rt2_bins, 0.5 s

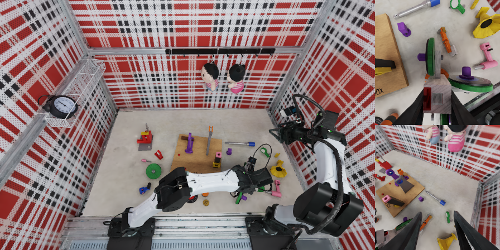R 346 -358 282, 72 41 -57, 49 -87 0, 61. L 179 -210 101, 44 -28 -86, -50 -86 3, 40. Camera -126 56 880, 64 0 -77, -1 -100 0

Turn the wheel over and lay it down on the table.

0 128 128 128 128 128 128 92 128 128 128 127 127 128 255
